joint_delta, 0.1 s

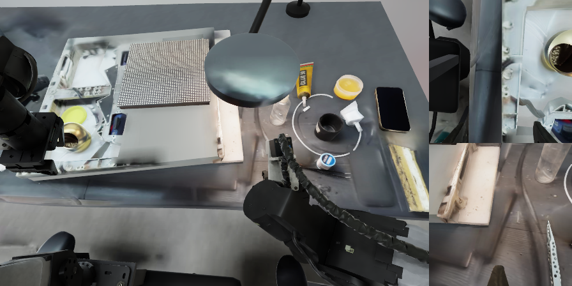R joints 65 79 35 -8 37 42, 223 -64 93, 75 21 -63, 21 -97 -7, 0. L joints 9 79 66 -75 -8 -90, 222 372 143, -1 15 -99, 99 16 2, 62. Camera 50 9 549, 47 8 -88, 7 -100 -5

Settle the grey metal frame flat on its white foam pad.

R502503504499506500500 L499502500499506503501
